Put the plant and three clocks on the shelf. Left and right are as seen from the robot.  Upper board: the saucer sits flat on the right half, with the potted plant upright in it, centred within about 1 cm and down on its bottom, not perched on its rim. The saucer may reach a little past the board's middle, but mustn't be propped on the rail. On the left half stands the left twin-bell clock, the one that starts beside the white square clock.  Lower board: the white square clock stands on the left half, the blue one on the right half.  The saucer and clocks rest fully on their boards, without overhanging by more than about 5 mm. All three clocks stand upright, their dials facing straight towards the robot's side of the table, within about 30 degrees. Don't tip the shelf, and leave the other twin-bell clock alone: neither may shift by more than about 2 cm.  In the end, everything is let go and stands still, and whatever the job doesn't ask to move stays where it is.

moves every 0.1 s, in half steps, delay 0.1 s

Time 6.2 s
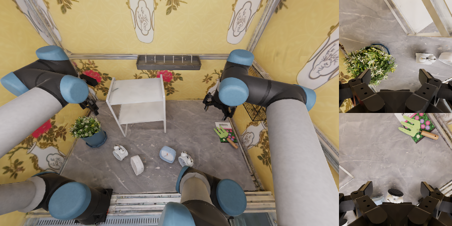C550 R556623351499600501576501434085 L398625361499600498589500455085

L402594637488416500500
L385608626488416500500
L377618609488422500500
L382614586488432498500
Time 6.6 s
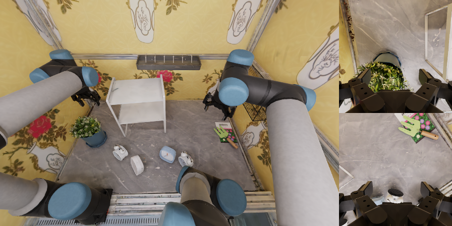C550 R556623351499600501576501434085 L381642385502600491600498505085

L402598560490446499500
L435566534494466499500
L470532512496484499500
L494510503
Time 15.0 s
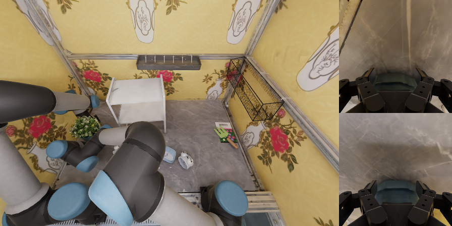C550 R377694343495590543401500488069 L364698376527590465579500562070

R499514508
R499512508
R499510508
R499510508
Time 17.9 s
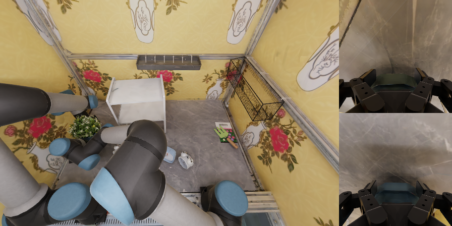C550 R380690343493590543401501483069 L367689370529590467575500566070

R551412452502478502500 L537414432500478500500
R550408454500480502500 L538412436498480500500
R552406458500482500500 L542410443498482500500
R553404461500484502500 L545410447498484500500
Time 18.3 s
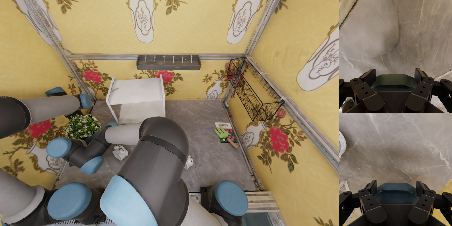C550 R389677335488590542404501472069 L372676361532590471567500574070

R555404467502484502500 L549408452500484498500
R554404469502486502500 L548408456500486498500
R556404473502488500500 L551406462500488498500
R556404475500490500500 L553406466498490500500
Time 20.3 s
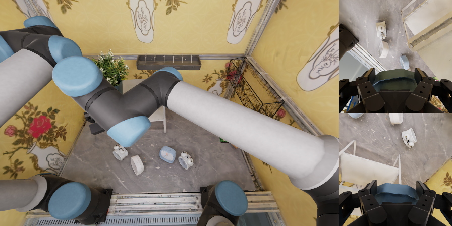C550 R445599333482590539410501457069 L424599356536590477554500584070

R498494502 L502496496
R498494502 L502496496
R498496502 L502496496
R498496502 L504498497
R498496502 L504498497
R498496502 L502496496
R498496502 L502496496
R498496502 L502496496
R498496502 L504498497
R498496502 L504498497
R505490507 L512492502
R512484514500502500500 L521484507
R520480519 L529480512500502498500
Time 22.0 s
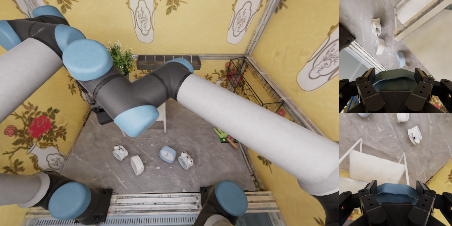C550 R451595336483590540409501459069 L430594360536590476556500583070

R519482523 L530484516500504500500
R520482521502504502500 L530484516
R518484520 L528484514500504498500
R520486521502504502500 L528486516
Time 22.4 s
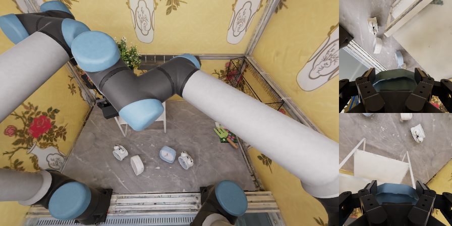C550 R454592340483590540408500461069 L435592363535590475557500582070

R519488523 L528488518498506498500
R519488525500504500500 L530490518
R519490525 L528490518
R517490522500504500500 L526492515500504500500
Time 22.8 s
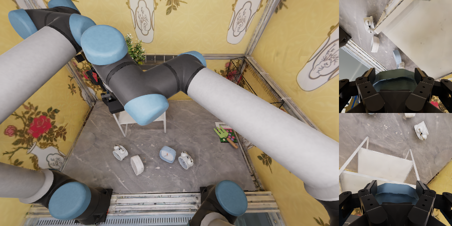C550 R458591343484590540407500462069 L439591367535590474559500581070

R517494524 L528494520
R517498526502504502500 L528496520500506498500
R517498528 L527498522
R517500528502504502500 L525498521500506498500
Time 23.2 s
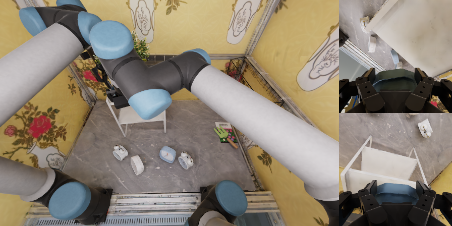C550 R461591347485590541407500464069 L442591372535590474560500580070

R515500526 L526498519
R515502526500504500500 L526500519
R515506526 L524504519498504500500
R515508528500504500500 L525506521
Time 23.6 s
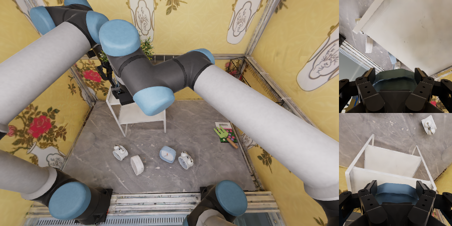C550 R465591352486590541406500466069 L446591377534590473562500579070

R515508528 L523506523500506500500
R513508528500504500500 L523504521
R511512528 L522506521500506498500
R511514528500504500500 L522510521
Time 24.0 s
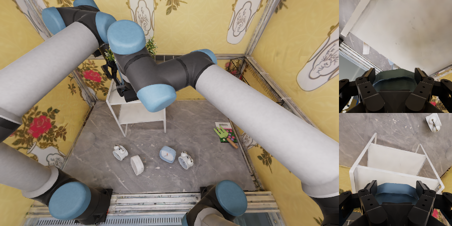C550 R467592356486590541405500468069 L449593381533590472563500577070

R510516530 L522512521
R510516530 L522510521500504500500
R511516528500502502500 L520508521
R509516527 L520510521
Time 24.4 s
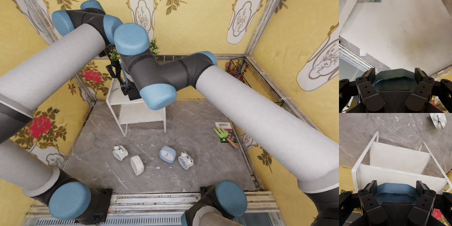C550 R469595360487590541405500469069 L452595385533590472565500576070

R509520527500504500500 L518514518500504498500
R509522527 L520516521
R509522527502504500500 L520516521500504500500
R509520527 L518514518498504500500
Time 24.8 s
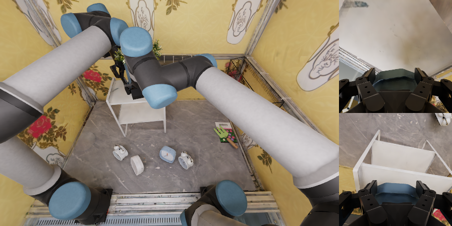C550 R471598365488590542404501471069 L454599390533590472566500575070

R507522527 L516514518
R507522525500502500500 L516516518
R507524527 L516518518500504498500
R507524527 L516518518
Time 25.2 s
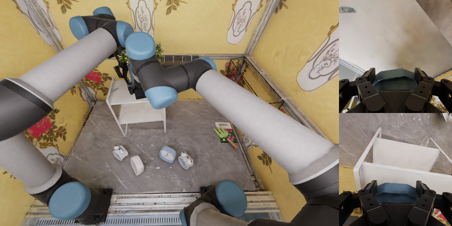C550 R472601368488590542404500472069 L456602394532590471567500574070

R505524525500502502500 L516516518
R505528521 L515520512
R506530515 L515524506
R507534511 L514528502
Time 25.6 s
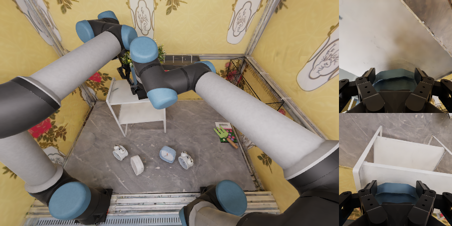C550 R474605371488590542404500473069 L457606397532590471568500574070

R507534511 L516528502
R505530509 L514524500
R503520506 L512516498
R499512504 L509508495
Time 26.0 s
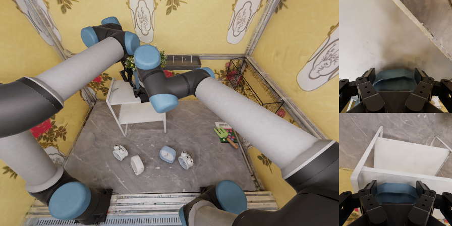C550 R475611373488590542404500473069 L458611399532590471568500574070

R499508504 L507506495
R499508504 L507506495
R499508504 L507506495
R498508502 L507506495
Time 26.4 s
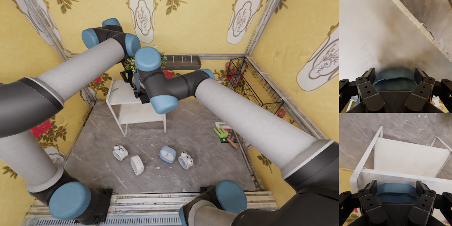C550 R475612373488590542404500473069 L459612399532590471568499574070

R498506500 L504504497
R501504496 L502504498
R501504494 L500502500
R501502492 L498500502
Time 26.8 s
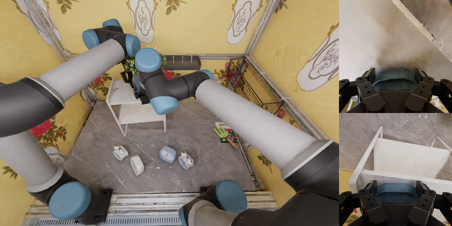C550 R475613372488590542404500473069 L459613399532590471568500573070

R501502492 L496498503
R501500490 L496498503
R503456480 L489454511
R506412472 L484408516
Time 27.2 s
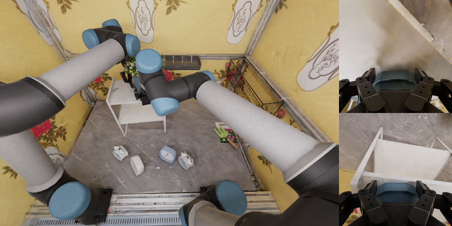C550 R476612371488590542404500473069 L458612399532590470568500573070

R506374467 L477372523
R508374469 L477374521
R506372469 L475374523
R508374469 L477374521
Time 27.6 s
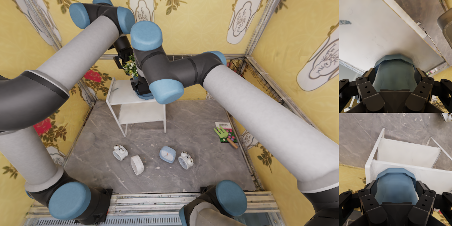C550 R477592366488590542404500473069 L454592403533590470568500573070

R505418478 L484420514
R502462488 L493466505
hold
hold
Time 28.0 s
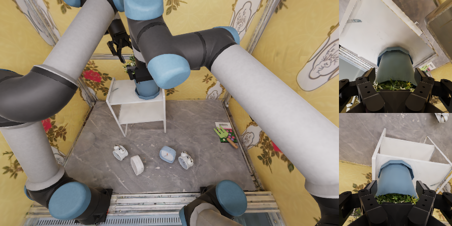C550 R478579363488590542404500473069 L452579405533590470568500573070

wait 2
R481542493490496499500
R440656468468480496500
R396796416439460492500
R419740425450466494500
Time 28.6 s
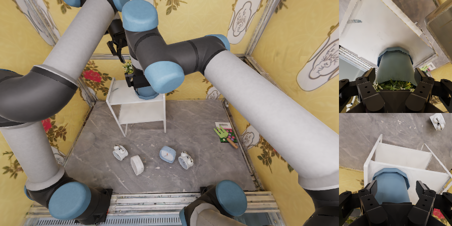C550 R469602358486596526407496464069 L452579405532590470568500573070

R427770376438464494500
R448778328432464497500
R458750341440468496500
R485682351452476498500
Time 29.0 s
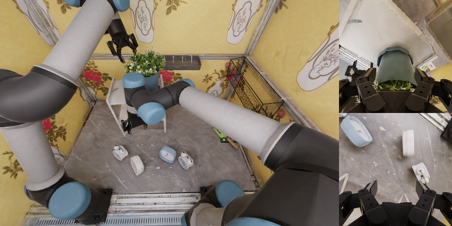C550 R459645335488599488415483449069 L452579405532590470568500573070

R498614393468486498500
R500598407472488498500
R499526474492496501500
R500504500
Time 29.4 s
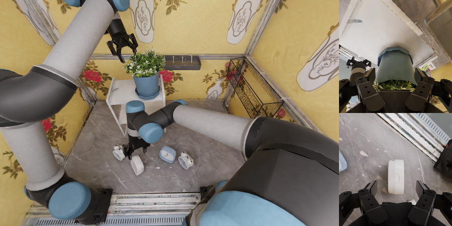C550 R458665317490595469420474446069 L452579405532590470568500573070

R500504500
hold
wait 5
R501512496500500500495
R499522492500502500495
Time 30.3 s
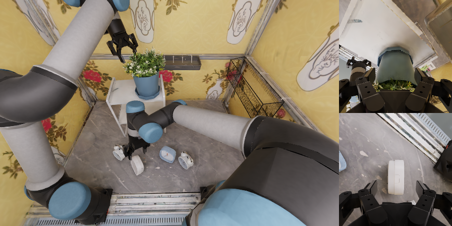C550 R458666317490594468420474446069 L452579405532590470568500573070

R500532488
R498532486
R498534486
R498524488
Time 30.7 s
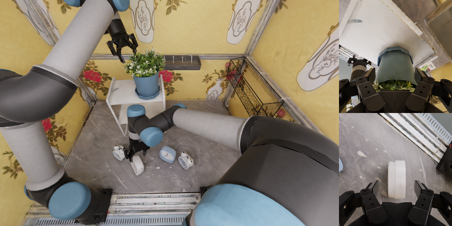C550 R457671316490594469420473446064 L452579405532590470568500573070

R500524488
R498526486
R498534484
R496534483
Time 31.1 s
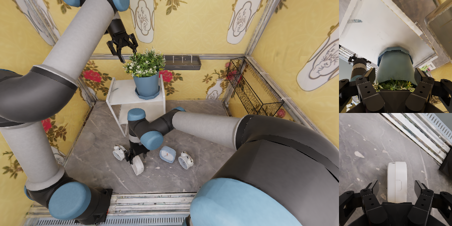C550 R457676314490594469420473446064 L452579405532590470568500573070

R498534486
R498524488
R499512492500500500460
R501504494500500500460
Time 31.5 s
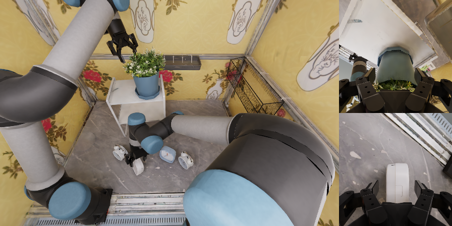C550 R457680313490594469420473446063 L452579405532590470568500573070

R501502494500500500460
R501502494500498498460
R502496496498498498463
R501498496500500500463
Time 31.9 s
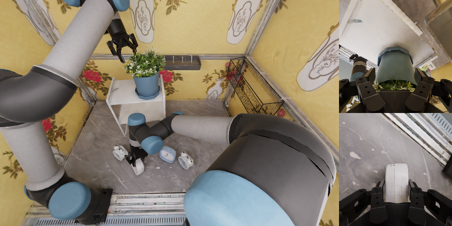C550 R457680313490594469420474446037 L452579405532590470568500573070

R500500500500500500463
R500500500
hold
hold
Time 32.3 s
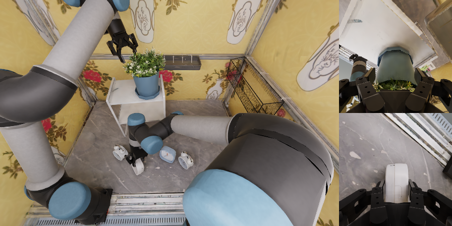C550 R457680313490594468420474446037 L452579405532590470568500573070

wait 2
R500456502503494504490
R498416504507488507490
R493380509512478514490
R490380513514472514490
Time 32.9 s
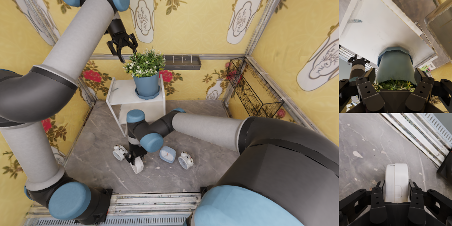C550 R456669313489595471425473440037 L452579405532590470568500573070

R488380517514468516490
R486380516514470514490
R484382518512474514490
R483380520512476514490
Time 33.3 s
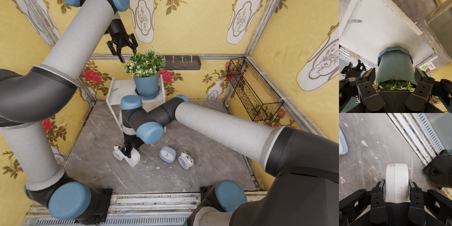C550 R454648316485596477440472425037 L452579405532590470568500573070

R483382522510476513490
R483380524511478511490
R488422517507486507490
R493464507504494502490
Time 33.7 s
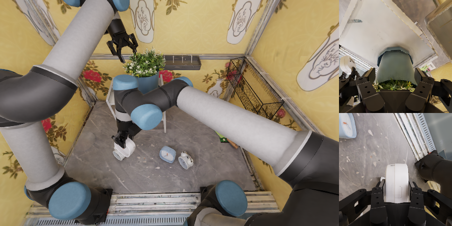C550 R451630319482596480451473417037 L452579405532590470568500573070

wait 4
L492502497498500500500
L476508485494498499500
L452518468488496496500
L431528445483490494500
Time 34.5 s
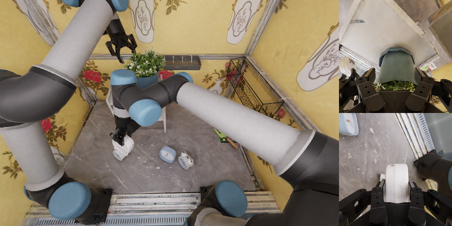C550 R451628320481596480452474416037 L449580404533589469568501574070

L413536426479486491500
L401542407475482489500
L397548392474482487500
L401554376472480484500
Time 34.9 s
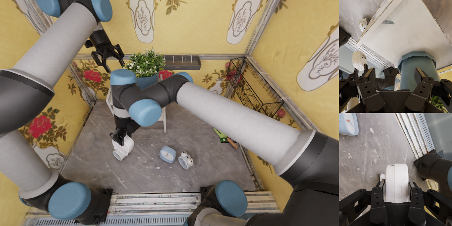C550 R451628320481596480452474416037 L434586390540582460562508578070

L408558367472476484500
L417562360472474482500
L431562362474474481500
L444560368476476481500
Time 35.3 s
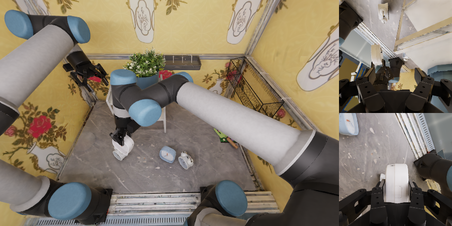C550 R451628320481596480452474416037 L418597366554570454551516584070

L459554382480478483500
L471548399484480486500
L482538423489484489500
L490526452493488493500
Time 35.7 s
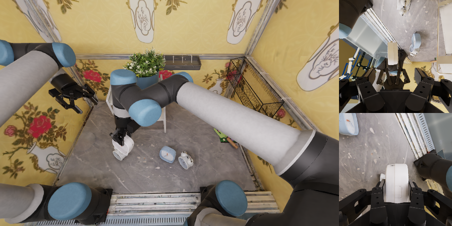C550 R451628320481596480453474416037 L411607344568558454541522589070

L495512479497494496500
L499504496
hold
hold
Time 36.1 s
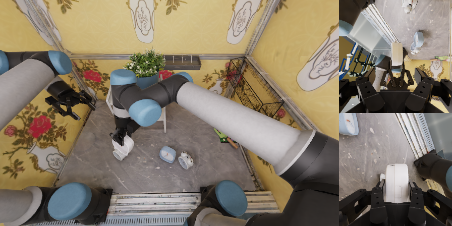C550 R451628320481596480453474416037 L410608341570556455540522589070

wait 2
L527526495496502498500
L586574473489508491500
L634616445484514484500
L625606435484512484500
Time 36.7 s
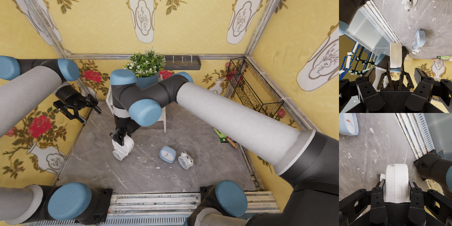C550 R451628320481596480453474416037 L419616339570552451542524587070

L566556460491506491500
L518514486
hold
hold
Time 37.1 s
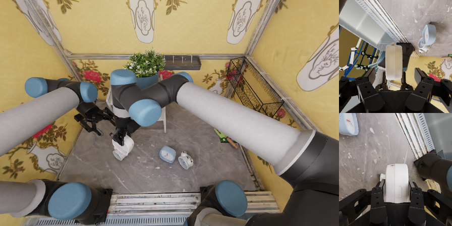C550 R451628320481596480453474416037 L430626332571545446547526584070

hold
L515510490
L545530467
L568548444
L561542445
L532522468
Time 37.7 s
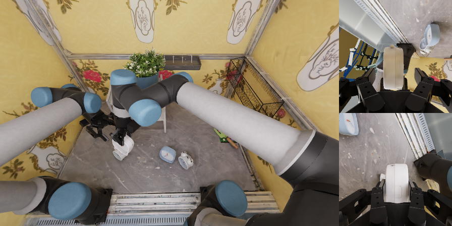C550 R451628320481596480453474416037 L440632325571545446547526584070

L509504491
hold
hold
hold
L502500500500500500460
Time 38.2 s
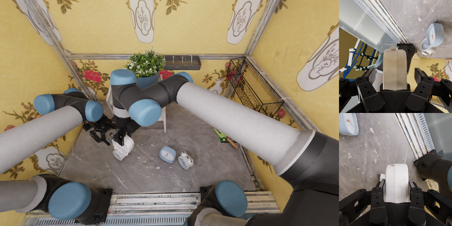C550 R451628320481596480453474416037 L441633323571545446547526584070

L502500500500500500460
L500500500500500500460
L500500500500500500460
L500500500500500500461
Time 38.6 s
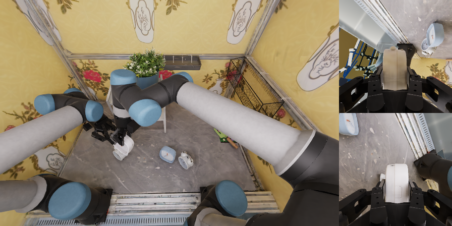C550 R451628320481596480453474416037 L441633323571545446547526584038

L500500500500500500463
L500500500500500500463
L500500500500500500463
R500500500500500502522
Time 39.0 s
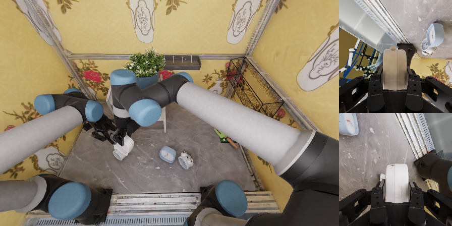C550 R451628320481596481453474416037 L441633323571545446547526584037

R500500500500500502522
R500500500500500500522
R502500500500500500516
R509460509
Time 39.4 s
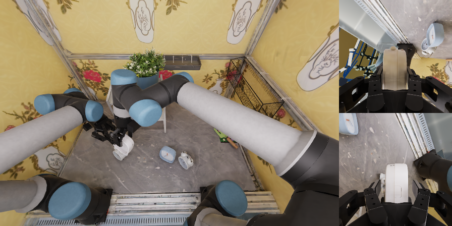C550 R451627320481596481453474416057 L441633323571545446547526584037

R516420516
R516408516499492508500
R511430509498482518500
R499452494497472526506
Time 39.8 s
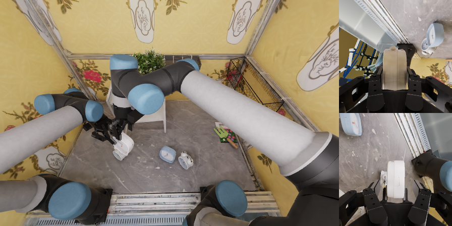C550 R453616322479596480456472415059 L441633323571545446547526584037

R492456485498472528506
R492474485500482518506
R499488496499492508500
hold
